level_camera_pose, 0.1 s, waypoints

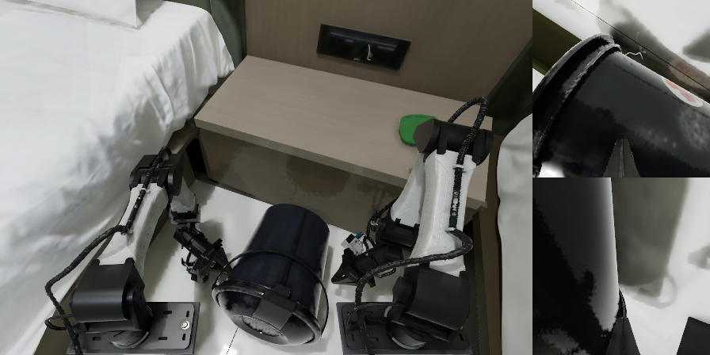R 185 797 243, -65 75 -15, 75 59 -30, 0. L -115 815 270, 78 27 -57, 36 55 76, 0. Camera 914, -1 80 60, 100 1 0
R546699311435575485575559470000 L471704317578527443536555576000

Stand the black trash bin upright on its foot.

R546699302439572469577547457000 L471701317579522443536560572000
